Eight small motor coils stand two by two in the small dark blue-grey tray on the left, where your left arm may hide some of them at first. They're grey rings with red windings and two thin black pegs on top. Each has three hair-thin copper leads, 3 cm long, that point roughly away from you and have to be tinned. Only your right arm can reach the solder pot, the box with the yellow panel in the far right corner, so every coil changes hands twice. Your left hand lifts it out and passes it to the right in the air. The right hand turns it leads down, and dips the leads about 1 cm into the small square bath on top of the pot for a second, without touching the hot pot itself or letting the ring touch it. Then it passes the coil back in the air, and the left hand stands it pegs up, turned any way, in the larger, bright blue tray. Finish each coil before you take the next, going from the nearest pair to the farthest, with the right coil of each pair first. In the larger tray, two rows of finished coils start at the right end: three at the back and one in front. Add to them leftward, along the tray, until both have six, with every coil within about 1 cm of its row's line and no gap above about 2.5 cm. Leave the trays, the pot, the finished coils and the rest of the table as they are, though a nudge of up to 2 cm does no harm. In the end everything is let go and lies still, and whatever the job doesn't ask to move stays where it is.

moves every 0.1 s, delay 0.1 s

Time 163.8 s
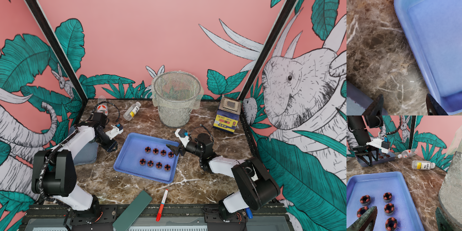C551 R500687357415519549549496587080 L420709357513598518580501441054

R479501501502497501500 L466495518500493497500
R484499502502498501500 L473495515500494498500
R484498503502498502500 L475496514500495497500
R483497503502498502500 L473496515500494497500
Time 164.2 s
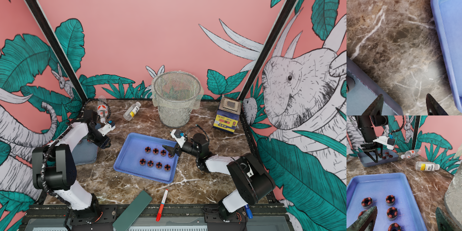C551 R495688357413519546546495589080 L410709361511598519585500447054

R479498502501497502500 L466497519501493497500
R483497501 L472497515501494498500
R484495503501498501500 L474498514500494497500
R483493504500498501500 L472498516501494497500
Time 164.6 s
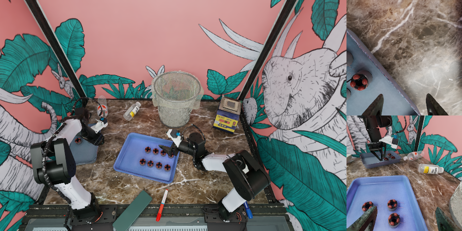C551 R491688357412518544543494590080 L400710365510598520589500454054

R481493505500497501500 L468499519501493497500
R484498503498497500500 L472499514501494497500
R491505501497499499500 L479501512500496497500
R495508499496499499500 L485502511500498497500
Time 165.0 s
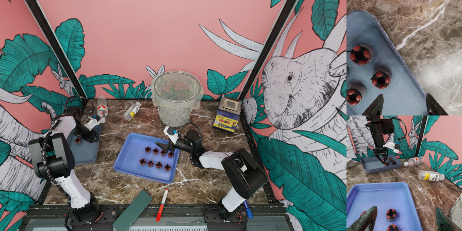C551 R486683359410515542541492591080 L389711370508598520592500462054

R496509499496499499500 L486503511501498497500
R496508499497499499500 L487504508501498497500
R496508499497499499500 L489502508501498498500
R496507499497499499500 L491499510502499498500
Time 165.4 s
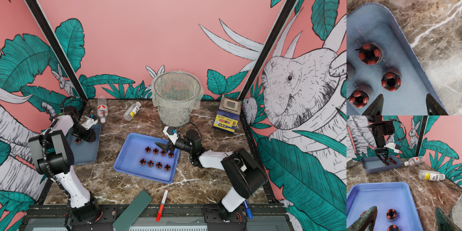C551 R486684359410515542541492591080 L384714371508598519593499464054

R497506499 L491498511502499498500
R498503499 L491498509502499498500
L491499508502498498500
L492500507502499498500
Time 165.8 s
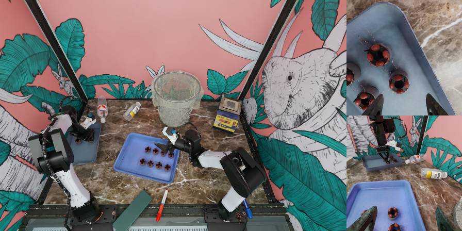C551 R485685359410517541541494591080 L382714373508598520594500465054

L495499507502499498500
L497497508502500498500
L498496507502500498500
L499496507502500498500
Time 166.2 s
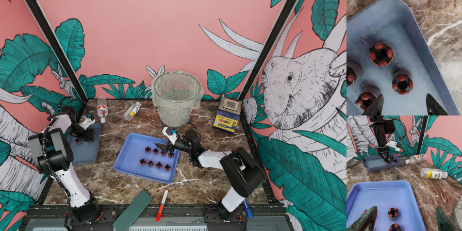C551 R485685359410517541541494591080 L380715373508598519594499466054

L500496505502500498500
L500497505502500498500
L500497504
L500498502
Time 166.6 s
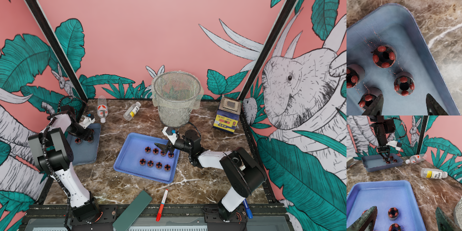C551 R485685359410517541541494591080 L380715374508598521594499466054

hold
hold
hold
hold
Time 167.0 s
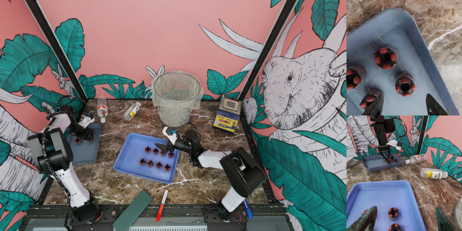C551 R485685359410517541540494591080 L380714375509597522594499466054

hold
L500509499
L500516498500499499500
L500521498
L501524497
L501521497
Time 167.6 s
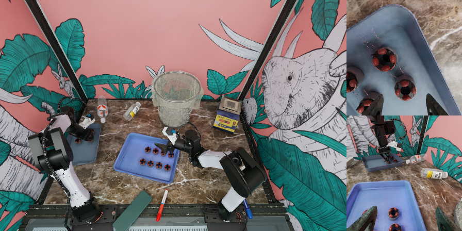C551 R485685358410517541540494591080 L380717375510597522594498466054

L501516499
L501513499
L501513499
L501515498
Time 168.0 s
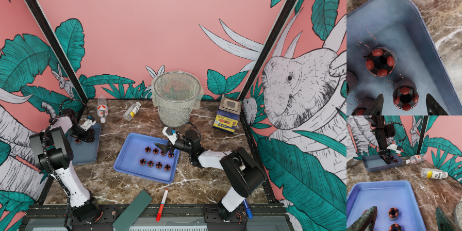C551 R485685358410517541540494591080 L380721375510597522594498466054

L501516497
L501515497
L501511497
L501508497
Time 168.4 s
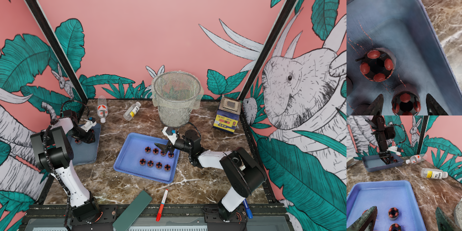C551 R485685358410517541540494591080 L380724375510597522594498466054

L502507497
L502507496
L502505496
L501502498
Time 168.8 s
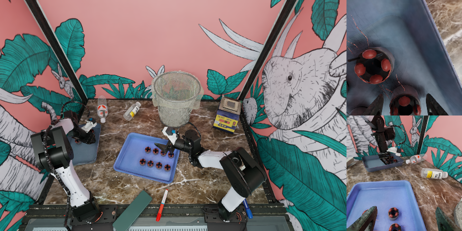C551 R485685358410517541540494591080 L380725374510597522594498466054

hold
hold
hold
L500500500500499500468
L500500500500499500468
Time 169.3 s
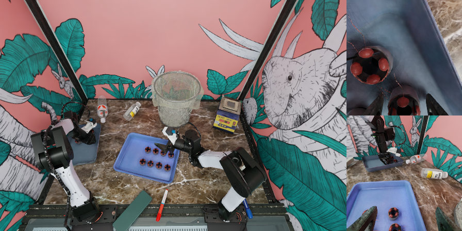C551 R485685358410517541540494591080 L380725374510597522594498466047

L501500499499500500483
L500500499499500500488
L500500499499500500488
L500500499499500500488
L500481499
L500462499
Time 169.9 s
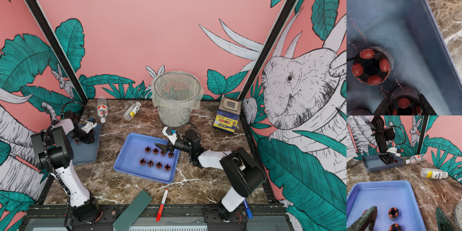C551 R485685358410517541540494591080 L380725374510597522594498467035

L514446498497499495490
L527434500497499491490
L545433496496498487490
L561439491495499483490
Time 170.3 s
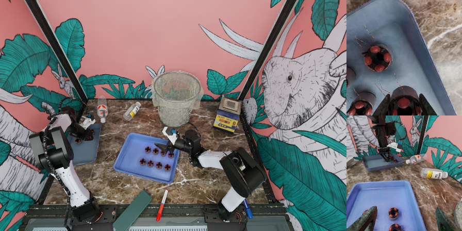C551 R485685358410517541540494591080 L382715374514597517595492469035

L564450487494499483490
L559458487494498484490
L551461489495497485490
L549462492497497486490
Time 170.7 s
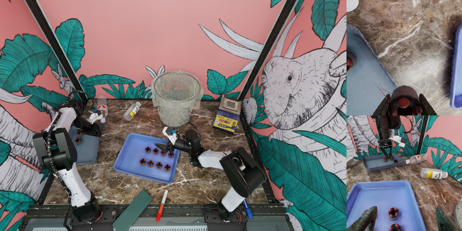C551 R485685358410517541540494591080 L399705372528595510592476471035

L549461493498497487490
L550460494498498487490
L551460493498498486490
L550461493498498486490
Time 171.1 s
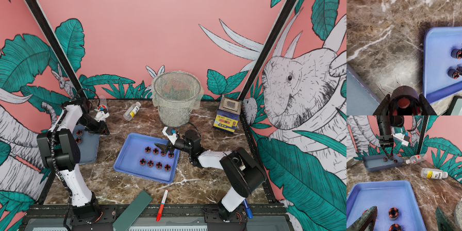C551 R485685358410517541540494591080 L413699370539592505590464475035

L551463492498498486490
L551463492498498486490
L552463492499497485490
L551463492499497485490
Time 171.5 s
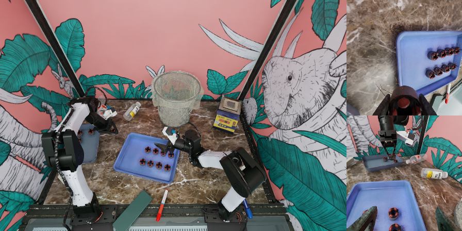C551 R485685358410517541540494591080 L425695369547588501586454478035

L551463492498497485490
L552466491498498485490
L552467491497498484490
L552467492498498484490
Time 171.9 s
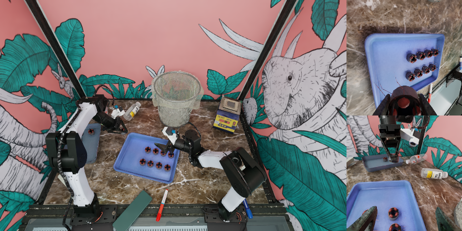C551 R485685358410517541540494591080 L441689367558582498580443484035

L552467491498497484490
L553468492499497484490
L553471490498498484490
L553473490498498483490
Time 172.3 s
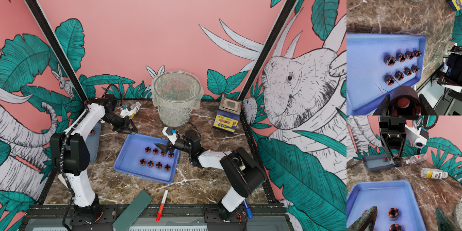C551 R485685358410517541540494591080 L454685365565576495575435488035

L552475491498498483490
L552479491500498485490
L550481492502498488490
L546482493503499490490
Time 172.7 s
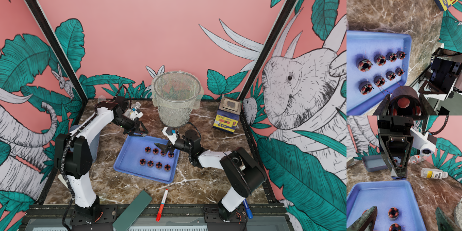C551 R485685358410517541540494591080 L471685361573568492567426495035

L537481496504499491490
L528484498505499492490
L522487498505499493490
L519488497506500494490
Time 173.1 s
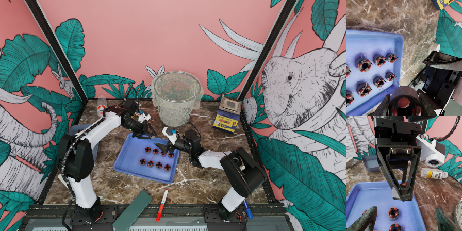C551 R485685358410517541540494591080 L481686359575565492565424497035

L518487497507501494490
L516485498507501494490
L514485499507501495490
L513485500507501495490
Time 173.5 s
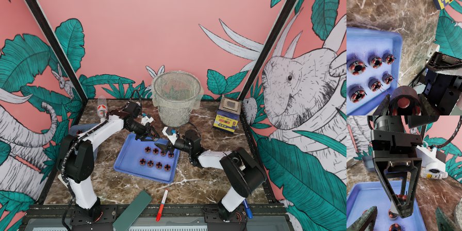C551 R485685358410517541540494591080 L484689358576564492564424499035

L513486499507502495490
L512487498507502496490
L510485499507502496490
L508484500507501496490
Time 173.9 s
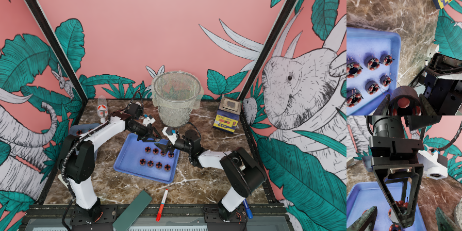C551 R485685358410517541540494591080 L487690357577564492564423499035

L506483501507501496490
L505483501507501496490
L505482501508502497490
L505482501508502497490
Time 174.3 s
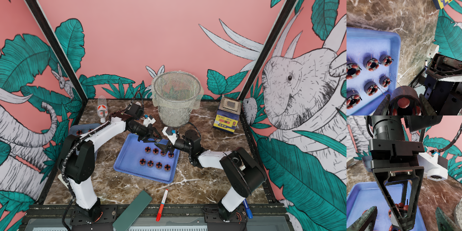C551 R485685358410517541540494591080 L487690357577563493564423499035

L505484501507502497490
L504489501505501498490
L502495502503501499490
L501498502
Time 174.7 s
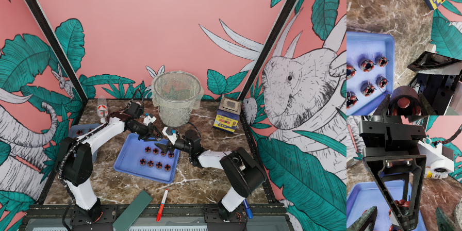C551 R485685358410517541540494591080 L488686357578562495562422494035

hold
hold
hold
hold
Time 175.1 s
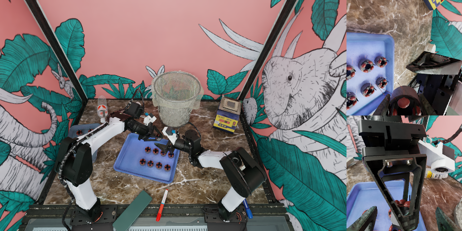C551 R485685358410517541540494591080 L488686357578562495562421494035

hold
hold
L500502500
L500503500
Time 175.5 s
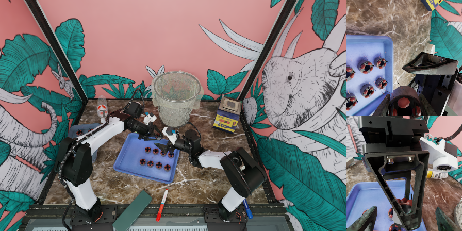C551 R485685358410517541540494591080 L489685357579562496561421492035

L500503499
R500500500500501500460 L500503499
R500500500500501500460 L500503500
R500500500500500500461 L500503500
R501500501500501500481 L500502500
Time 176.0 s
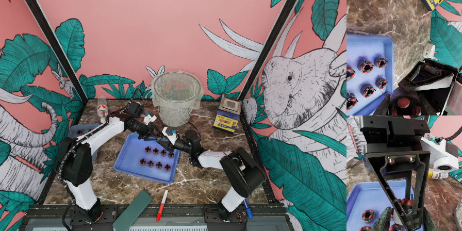C551 R485685358410517541540494591038 L488685357579562495561421492035

R500500500500500500488 L500502501
R500500500500500500488 L500502501
R500500500500500500488 L500502501
L500502501500500500520
L500502501500500500520
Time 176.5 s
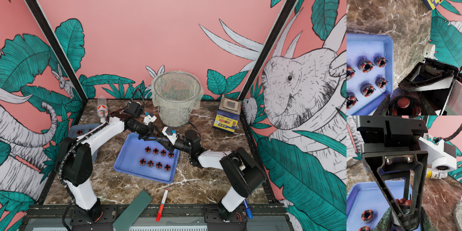C551 R485685359410517541541494591035 L488685357578562495561421493037

L500502501500500500515
hold
hold
hold
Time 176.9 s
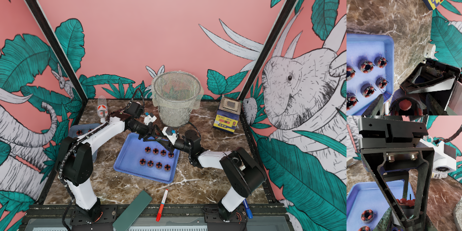C551 R485685359410517541541494591035 L489686357578562495561421493054

R507505497 L500500500500500500516
R513510494 L500500500500500500516
R522517491 L499500500500500500509
R527517490
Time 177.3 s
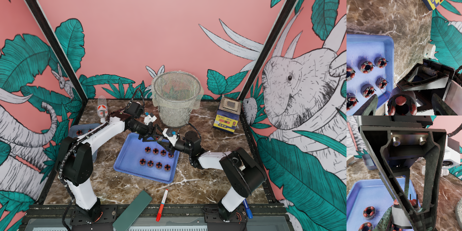C551 R486689357411519540540496591035 L489686357578562495561421493070

R535506495501505506490
R540496498501510509490
R536488500501511511490
R537478505501513513490
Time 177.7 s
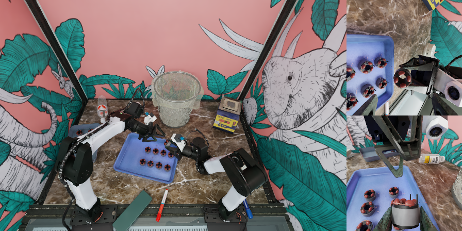C551 R496696355413521544545500589035 L489686357578562495561421493070

R539471510501515514490
R538472511501515513490
R540473512499516513490
R541475513498516513490
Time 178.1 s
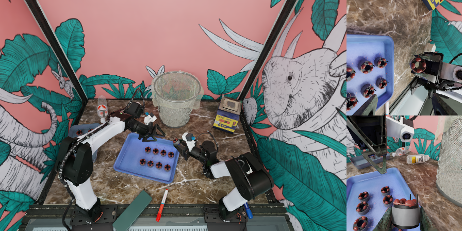C551 R509694357419515556558509581035 L489686357578562495561421492070

R538478512498515512490
R539478514497516512490
R540479515496517512490
R537480514497515511490
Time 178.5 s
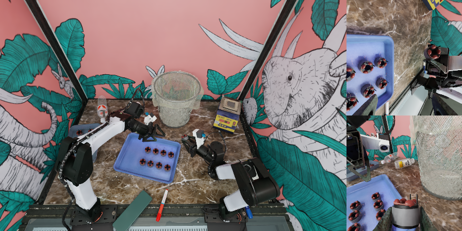C551 R520689361427510568568519571035 L489686357578562495561421492070

R540483515495516511490
R540488516493517511490
R537489515493516510490
R538487518493516511490
